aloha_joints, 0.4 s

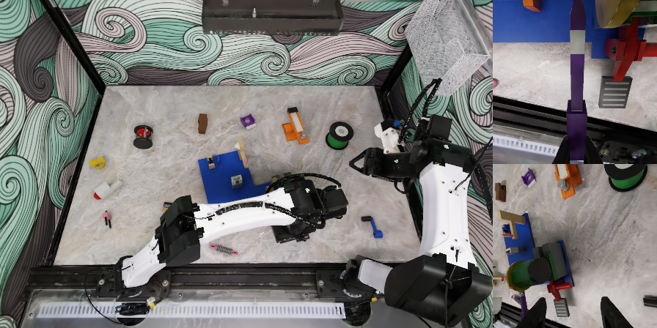R joints -19 73 69 -69 -31 -8, 270 -307 221, 42 41 -81, 0 -89 -45, 50. L joints -74 130 122 -83 -1 -90, 119 -117 120, 3 1 -100, 27 -96 0, 14. Camera -90 0 890, 48 -1 -88, 0 -100 1
[-1.285, 2.260, 2.124, -1.442, -0.018, -1.572, 0.15, -0.336, 1.283, 1.213, -1.207, -0.549, -0.145, 0.53]

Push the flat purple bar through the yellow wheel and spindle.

[-1.287, 2.262, 2.127, -1.450, -0.032, -1.579, 0.00, -0.336, 1.283, 1.213, -1.207, -0.549, -0.145, 0.53]
